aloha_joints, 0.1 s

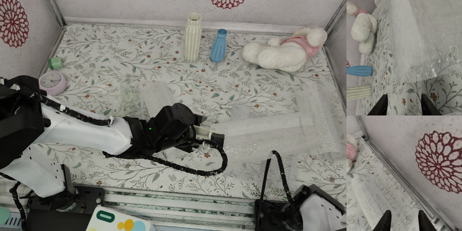R joints -39 46 41 -31 2 1, 215 -483 219, 62 -53 -58, -65 -76 1, 36. L joints -64 91 37 20 -14 50, 215 -53 100, 56 -62 -55, -69 2 -72, 44. Camera -121 3 692, 52 4 -85, 8 -100 0
[-1.115, 1.597, 0.652, 0.342, -0.239, 0.879, 0.47, -0.682, 0.806, 0.709, -0.548, 0.036, 0.014, 0.39]

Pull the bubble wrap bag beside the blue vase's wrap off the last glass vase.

[-1.087, 1.473, 0.697, 0.157, -0.305, 0.745, 0.49, -0.682, 0.806, 0.709, -0.548, 0.036, 0.014, 0.38]
